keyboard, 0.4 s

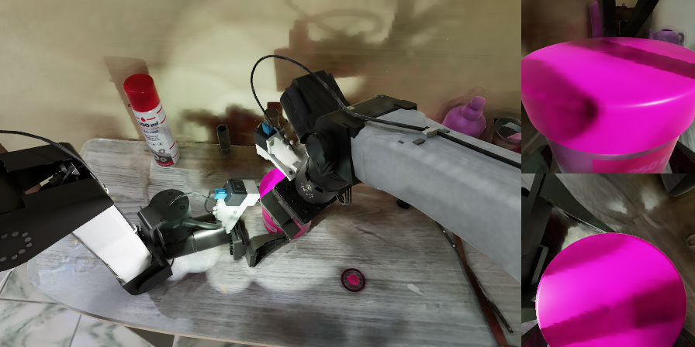R 42 500 294, -20 95 24, 75 -1 66, 91. L 5 562 309, 94 10 32, 32 -1 -95, 92. Camera 595, -3 82 57, 100 4 0

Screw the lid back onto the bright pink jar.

R> d7 r21 s10 k1 L> a20 r9 s10 k1 j2
